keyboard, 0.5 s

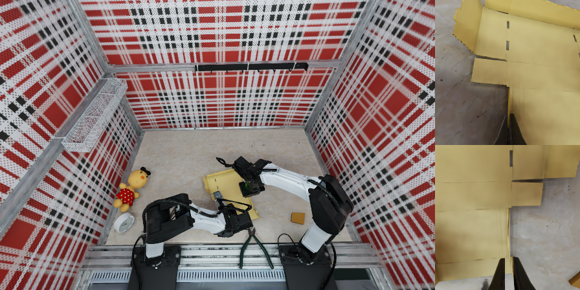R 139 798 368, 3 99 12, 96 -6 26, 11. L 13 855 325, -6 66 75, 94 -22 26, 2. Camera 884, -2 77 64, 100 2 0

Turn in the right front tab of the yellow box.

R> a17 f7 w60 k6 j12 x11 L> x2
